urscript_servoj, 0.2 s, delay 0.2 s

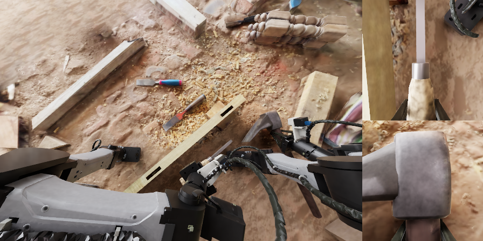R joints -82 76 32 -55 -40 -103, 125 -431 48, 61 22 -76, 31 -95 -4, 34. L joints -102 101 83 -59 -20 -49, -26 -69 135, 29 -28 -92, -77 -64 -4, 30. Camera 48 -3 568, 23 3 -97, 4 -100 -2
servoj([-1.4323, 1.3321, 0.5516, -0.9682, -0.6901, -1.7923]) # right
rq_move(161) # right
servoj([-1.7888, 1.7657, 1.4461, -1.0210, -0.3503, -0.8618]) # left
rq_move(172) # left

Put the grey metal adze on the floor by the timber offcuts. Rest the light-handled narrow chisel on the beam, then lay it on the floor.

servoj([-1.4154, 1.3964, 0.4964, -0.8242, -0.7459, -1.7609]) # right
rq_move(255) # right
servoj([-1.8699, 1.8169, 1.3507, -0.8865, -0.3682, -0.9767]) # left
rq_move(255) # left
